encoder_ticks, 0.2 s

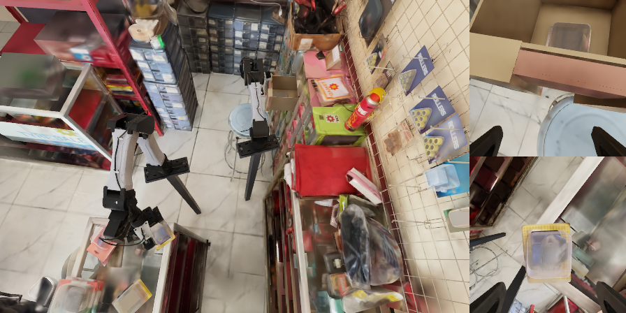R joints -24 81 58 -53 -11 -41, 275 -310 388, 28 10 -95, 32 -95 0, 92. L joints 169 168 122 -36 37 83, -485 430 112, 3 61 -79, 99 -12 -5, 91. Camera 466 -26 1313, -39 11 -91, 28 96 0
1780,2970,2711,1440,1923,1577,92,3969,3963,3441,1633,2474,2995,91

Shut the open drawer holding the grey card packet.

1780,2970,2711,1440,1923,1577,92,3973,3971,3441,1601,2491,2999,92
